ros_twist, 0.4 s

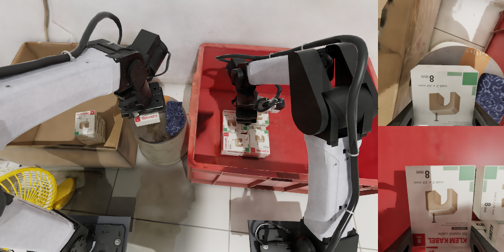R 404 -196 76, 4 -28 -96, -100 6 -6, 65. L 330 134 235, 24 6 -97, 26 -97 1, 65. Camera 46 6 730, 43 1 -90, 3 -100 0

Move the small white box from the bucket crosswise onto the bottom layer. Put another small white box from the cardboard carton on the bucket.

right_twist: {linear: {x: -0.010, y: 0.007, z: -0.013}, angular: {x: 0.05, y: 0.05, z: 0.02}}
right_gripper: {position: 0.054}
left_twist: {linear: {x: -0.002, y: -0.001, z: -0.027}, angular: {x: 0.00, y: 0.00, z: 0.00}}
left_gripper: {position: 0.054}
